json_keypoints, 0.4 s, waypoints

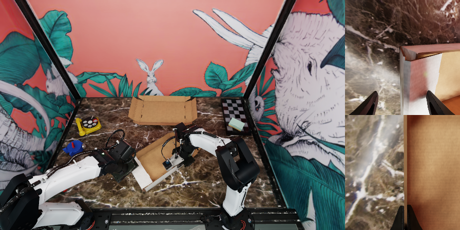R 234 -95 39, -18 28 -94, 81 58 2, 3. L 206 139 55, 26 -17 -95, 56 -77 29, 70. Camera -126 -58 870, 64 -1 -77, -1 -100 0
{"right": {"points": [255.8, -128.1, 152.3, 224.9, -101.3, 38.9, 243.3, -88.0, 39.3]}, "left": {"points": [174.8, 159.1, 168.7, 231.7, 103.9, 68.0, 180.9, 173.2, 41.5]}}

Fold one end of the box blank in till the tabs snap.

{"right": {"points": [256.1, -127.8, 152.2, 226.4, -100.0, 38.9, 242.7, -88.4, 39.3]}, "left": {"points": [174.9, 164.0, 168.1, 237.5, 115.7, 67.3, 185.9, 184.7, 42.1]}}
